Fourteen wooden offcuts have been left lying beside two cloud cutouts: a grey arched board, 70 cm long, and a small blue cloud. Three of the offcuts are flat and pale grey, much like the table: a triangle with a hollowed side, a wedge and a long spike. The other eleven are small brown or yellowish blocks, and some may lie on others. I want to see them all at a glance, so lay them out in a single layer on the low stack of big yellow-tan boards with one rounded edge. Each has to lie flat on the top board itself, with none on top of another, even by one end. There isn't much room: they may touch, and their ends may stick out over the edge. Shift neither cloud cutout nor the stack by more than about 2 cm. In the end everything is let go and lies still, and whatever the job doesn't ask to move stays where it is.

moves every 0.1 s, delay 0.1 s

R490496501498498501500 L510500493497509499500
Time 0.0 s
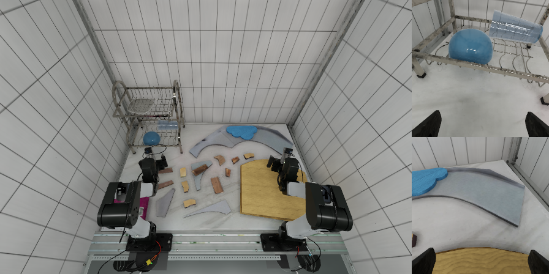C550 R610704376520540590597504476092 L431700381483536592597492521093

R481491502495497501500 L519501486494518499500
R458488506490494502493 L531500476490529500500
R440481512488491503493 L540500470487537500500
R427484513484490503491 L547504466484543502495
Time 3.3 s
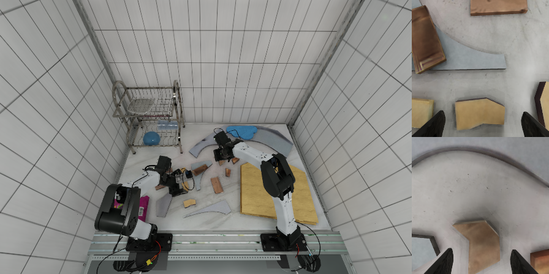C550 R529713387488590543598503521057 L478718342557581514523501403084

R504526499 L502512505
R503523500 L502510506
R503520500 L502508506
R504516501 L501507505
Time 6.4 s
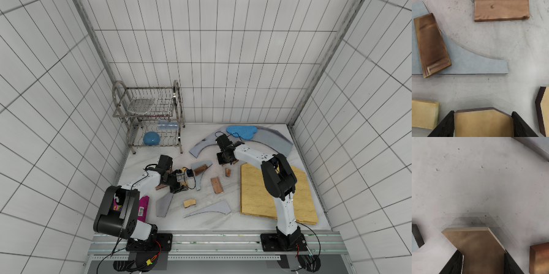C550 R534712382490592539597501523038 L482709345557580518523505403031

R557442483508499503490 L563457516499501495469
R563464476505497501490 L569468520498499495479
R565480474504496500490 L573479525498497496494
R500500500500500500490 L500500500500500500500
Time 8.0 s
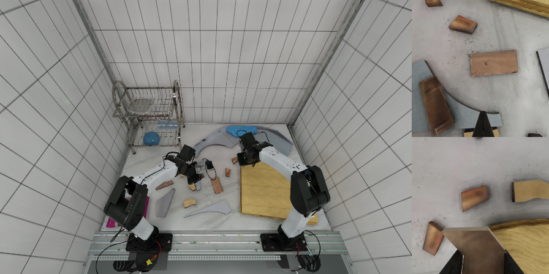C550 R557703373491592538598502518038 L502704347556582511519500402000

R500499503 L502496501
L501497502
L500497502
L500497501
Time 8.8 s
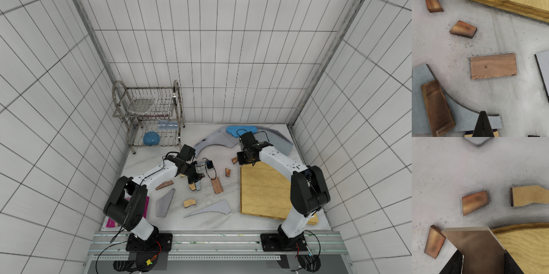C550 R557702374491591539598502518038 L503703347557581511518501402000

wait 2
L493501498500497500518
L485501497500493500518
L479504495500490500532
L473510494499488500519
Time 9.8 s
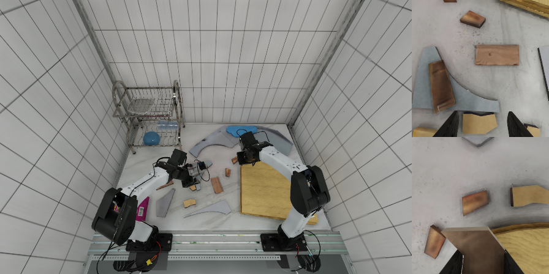C550 R557702374491591539598502518038 L493704345558579521532502405063

L479534499499489502514
L485537500499491502505
L491527502500494502500
L493518504500496502500
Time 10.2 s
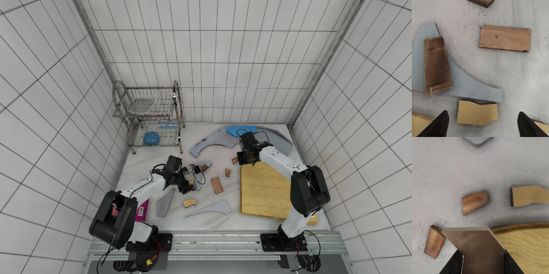C550 R557702374491591539598502518038 L489711344556579524539501408076

L494513504500496502500
L494513501498497502500
L493514499497497503500
L493515497497497503500
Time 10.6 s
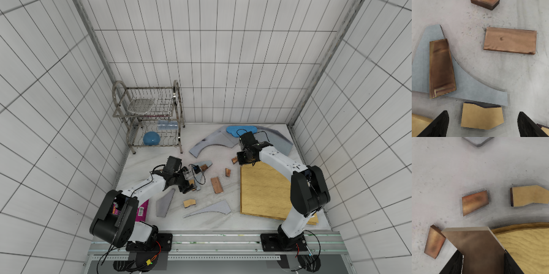C550 R557702374491591539598502518038 L489711346557578527540503408076

L493514496497497503500
L496510497498498502500
L498504500
hold
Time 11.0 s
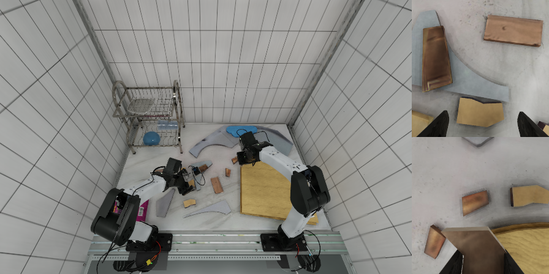C550 R557702374491591539598502518038 L487715345554580526542502409076

hold
hold
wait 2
L499507500
L499515500
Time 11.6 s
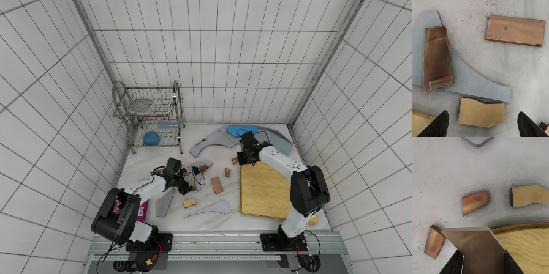C550 R557702374491591539598502518038 L487715345554580527542502409076

L499519500
L500517501
L502510503
L502507504503501499500
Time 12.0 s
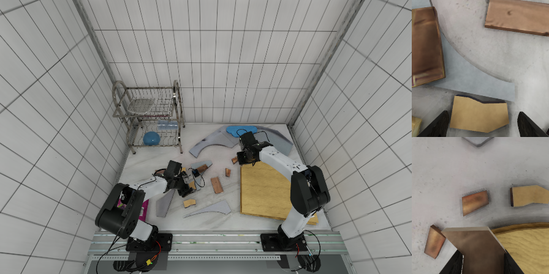C550 R557702374491591539598502518038 L486721344553581525543500409076

L502504504
L502504502
L501502501
L501502500
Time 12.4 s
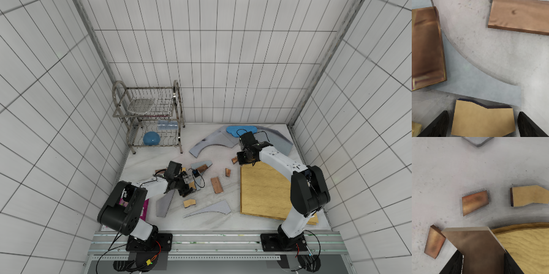C550 R557702374491591539598502518038 L487722345554580527542502409076

L500502499
L500502498
L500502498
L500502498
L500502498
L500502498
L500502498
L499502498
L499502498
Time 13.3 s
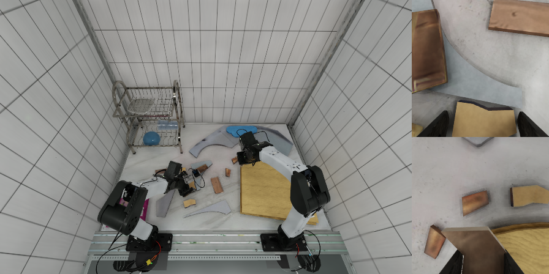C550 R557702374491591539598502518038 L487722345554579527542502409076

L499502498
L499502498
L499502498
L499502498
L499502498
L499502498
L499502498
L499502498
L499502498
L499502498
L499502498499500500460
L499502498499500500460
L499501500499499501460
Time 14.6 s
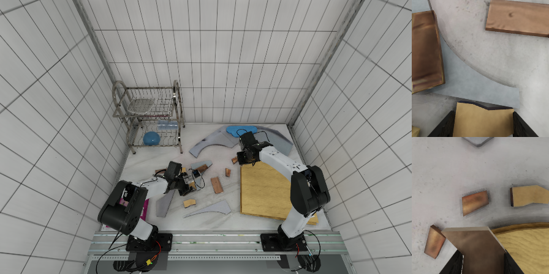C550 R557702374491591539598502518038 L487722345555579526541502409061

L498502500499499501460
L498502500499499501460
R504497498 L499484501501499500490
R507494497500499500490 L500466503503499499490
R516493493500498500490 L509448503503499499490
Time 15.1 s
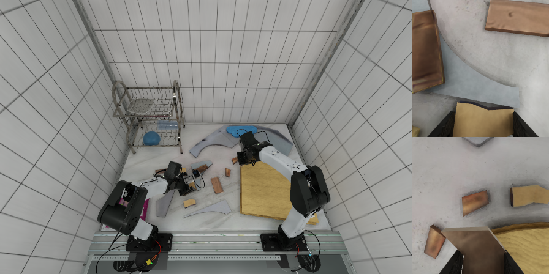C550 R557702373491591539598502518038 L486722343554581525541501409061

R524492490500497500490 L520431509505499497490
R535495485499496500490 L542429514506500495490
R539497483499494500490 L556438511504499495490
R542500481499493500490 L567456508501498496490
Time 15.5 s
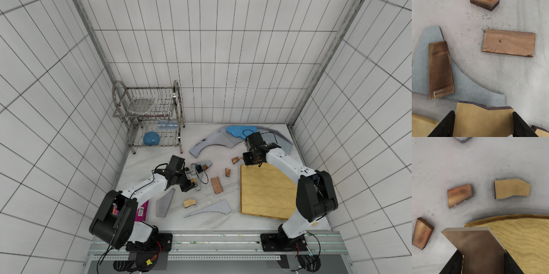C550 R568700370492591540598501518038 L496706345554580526539504408061

R542500480500492500490 L572467511500496496490
R541500481500491501490 L576477515500494496490
R540499482501490501490 L579479518502493495490
R540499482501489501490 L583478520503493494490
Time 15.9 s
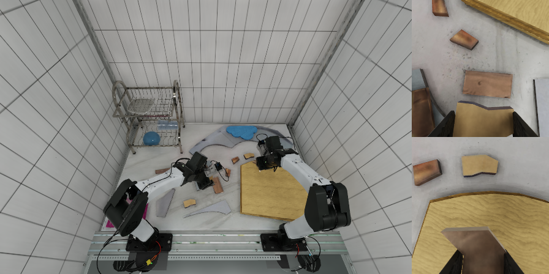C550 R583701364492591540598500520038 L515704345552583522536502407061

R539500481501488501490 L586476521504493493490
R538500481500488502490 L587475521505494492490
R536502480500488502490 L586476518504494492490
R533504480499488502490 L584479516503495493490
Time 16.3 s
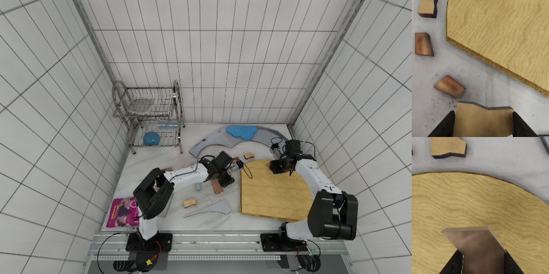C550 R599700359491591541597499523038 L541705348551583523538503407061

R530507479499488502490 L584482514502495493490
R525511482499488503490 L579485512502496494490
R522515483500489503490 L573487510501496494490
R512519488499490504490 L556495507501496494490
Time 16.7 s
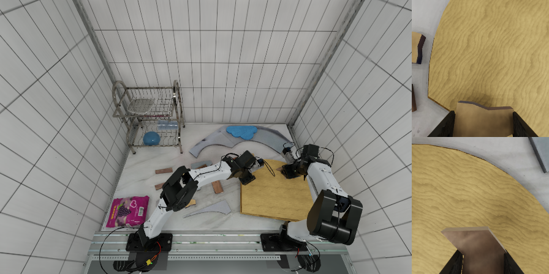C550 R614702353489591541596498529038 L569708352551582525539504408061

R505523492499491504490 L542502505501496494490
R498524498500492504490 L524504503501497495490
R496525501500494504490 L518500504501497494490
R496521502501496504490 L516492505502498492490
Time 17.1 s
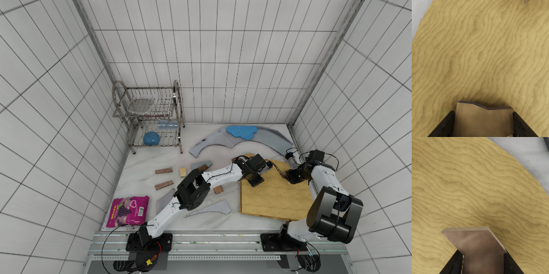C550 R616707350487591539594499533038 L576715352549584524540503408061

R496518504501498504490 L516492505503498492490
R496513503501498504490 L515493505503498492490
R497510503501498504490 L514495504502498493490
R496507502500498504490 L513495503502499493490
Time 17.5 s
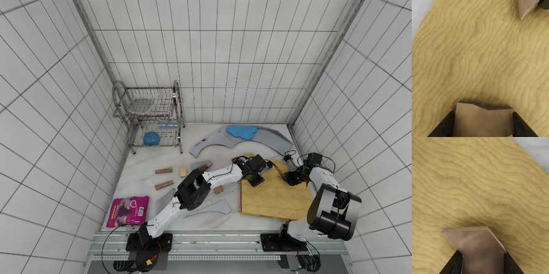C550 R616712351486591540594499535038 L577715353551582526541504409061

R496507501500499504490 L512494502501499494490
R495507500499499504490 L511494502501499494490
R495507500499499504490 L511494502501499495490
R495506500499499504490 L511495501501499495490
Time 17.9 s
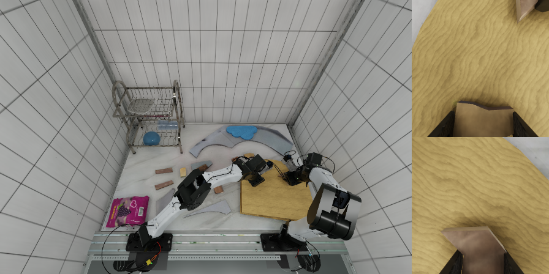C550 R616712351487590541594498535038 L577715353551582526541503409061

R495506499498499505490 L510495501501499495490
R495505499498499504490 L508495501501499496490
R496503499499499503490 L506495500
R498500499 L504495499
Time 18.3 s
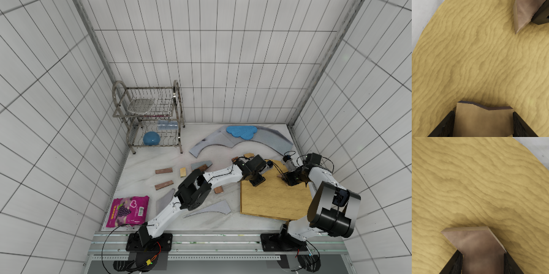C550 R615714351484590540593501536038 L579715354553580527542503409061

L502495500
L501495500
L501495501
L501495502
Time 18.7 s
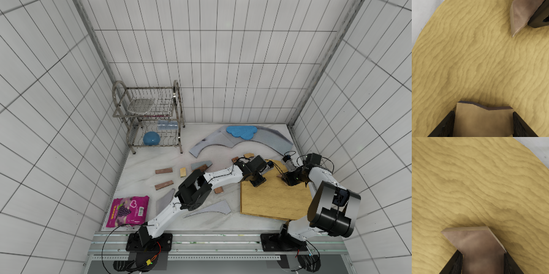C550 R615713351483590540593502536038 L579715353554580527542502409061

L501495502
L501495501
L501496501
L501495501
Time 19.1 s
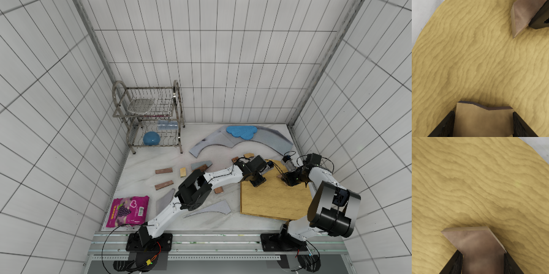C550 R615714351482590539593503536038 L580715354554580527542502409061

L501495501
L500496501
L501496501
L501496501
L501496501
L501496501
L500496501
L500497501
L500497501
L500497501
R501499501500500500525 L500498501500500500526
R501499501500500500525 L500498500500500500526
R501499501500500500523 L499499500500500500522
hold
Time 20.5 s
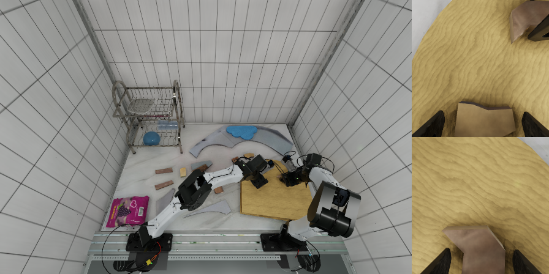C550 R615713351483590539593502536062 L580714354555579528542503409085

L498501499
L499501499
L499501499
L499477500501500499500
L499453500502500497500
R500483501502500499500 L488444502501500498500
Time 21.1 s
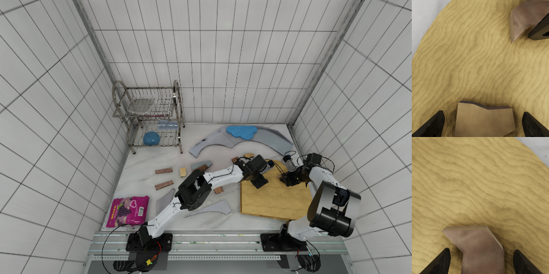C550 R615713351482590539593502536062 L580713354554580527542502409085

R500466502505500498500 L477439504501499498500
R490457498505496498500 L454452506499498502494
R480454492504493499500 L433472511497497506494
R456467481502484500500 L417498512495497512492
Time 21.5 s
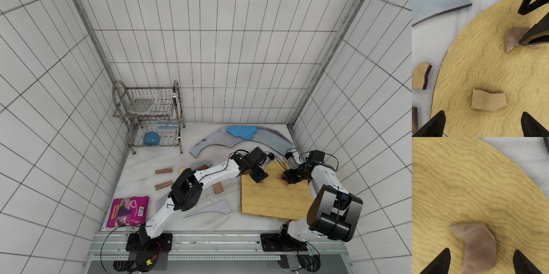C550 R615703352484589543593498537062 L570695356555578530545503411080

R436480473499477501500 L413512511493497514495
R422492467498472502500 L415517508492499514493
R419501462497470502500 L417515505492500513495
R420506460496470502500 L418512504492500512493
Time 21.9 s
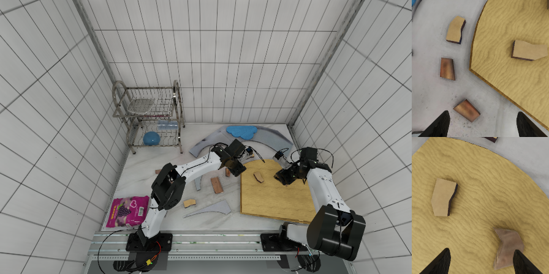C550 R594696346474588538579497561062 L542699362541587528551504414072

R422507461496470501500 L417509504492500511495
R424507463497472500500 L420511503492500510493
R426507464497473500500 L422515501491501510495
R429507465497475499500 L429521498491502510494
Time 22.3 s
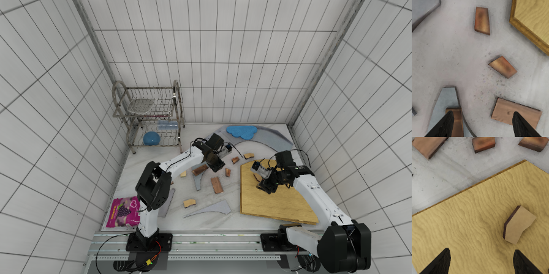C550 R567697335460589523550500587062 L515701367530592525556505417063

R432507468498476498500 L436526496491502509500
R433508472499477498500 L454530493492503506500
R432506477500478498500 L470532492494504504500
R432506482503479499500 L487521492496505501500
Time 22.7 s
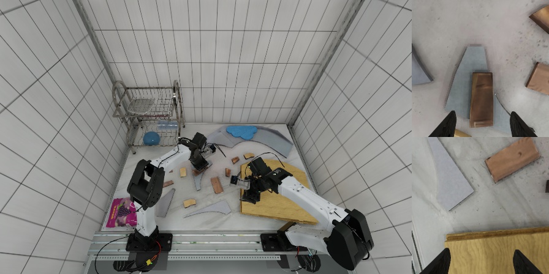C550 R544701323459591504518505598062 L496710368521596519557504418060

R433507485504480501500 L497511495498504499500
R441517487504482501500 L502505497499503498500
R447524489504484502500 L501505496498502499500
R462530494504489502500 L500506494497502499500
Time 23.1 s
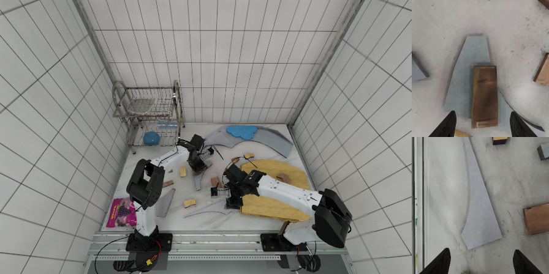C550 R526705317460591494497505600062 L496711368522596519555504417060

R473530499505493503500 L499506494497502500500
R484519503505497504500 L499506494497501500500
R492511502504499503500 L499504496
R496505501504499502500 L499503497
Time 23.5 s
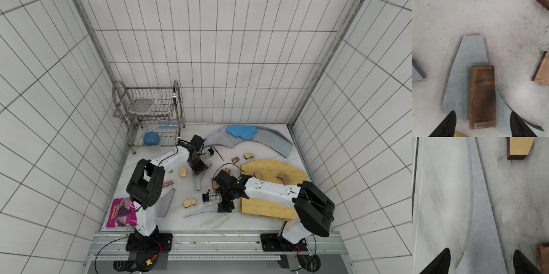C550 R519713316459591492489504599062 L496712367523596518554503416060

R498504499503499501500 L499503498
R500505498 L498503498
R501505497 L498503498
R501504497 L499502498
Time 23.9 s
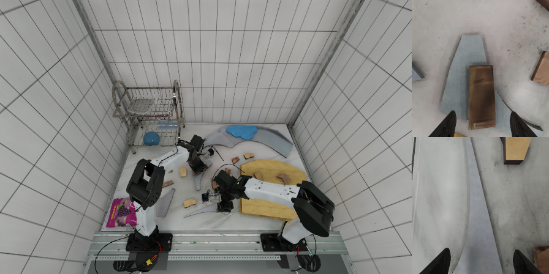C550 R518714316458591493489502599062 L496712367523596517554502416060

R500502499 L499502499
hold
hold
hold
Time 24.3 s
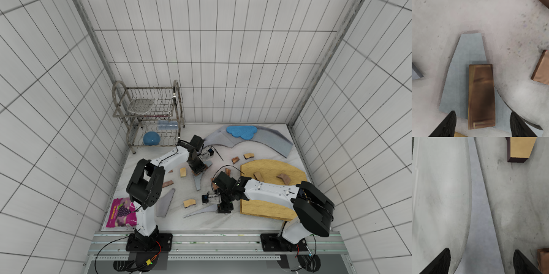C550 R518715316458591494488501599062 L496712366523596517554502416060

hold
hold
hold
hold
hold
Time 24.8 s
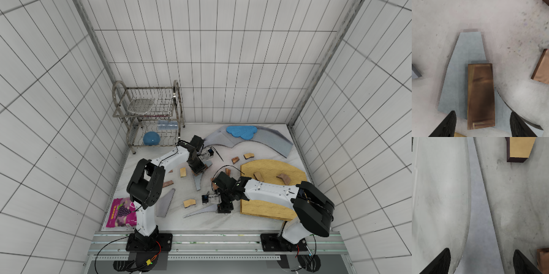C550 R518715316458591494488501599062 L496713366522596516554502416060

hold
R499505500 L500506501
R498511501500499501500 L499513502
R498515501 L499517502
R498517501 L500518503
R498516501 L502513504
R497514501 L503509506503500498500
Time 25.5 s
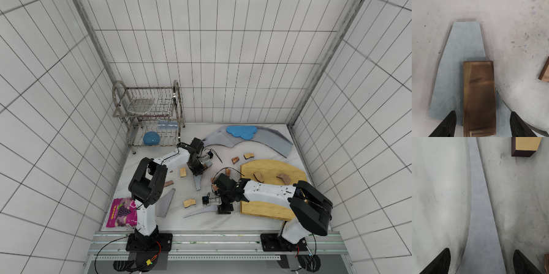C550 R518719316458591494488501599062 L495719365521597514554500416060

R497510502 L503506506503500498500
R497508502 L503505505503500498500
R497506501 L502503504
R498505501 L502501503
